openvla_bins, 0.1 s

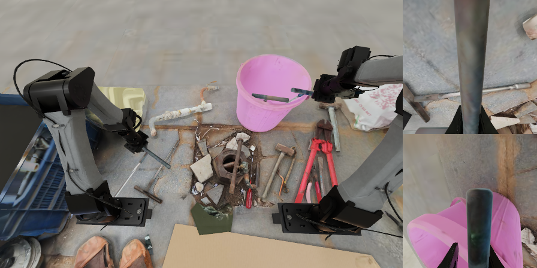R 491 -176 691, 14 -4 99, -19 98 7, 32. L -292 74 813, 10 48 87, 58 -74 34, 18. Camera 863, -4 -47 -88

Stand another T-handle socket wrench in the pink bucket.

128 128 127 128 128 128 90 140 114 114 137 137 127 0
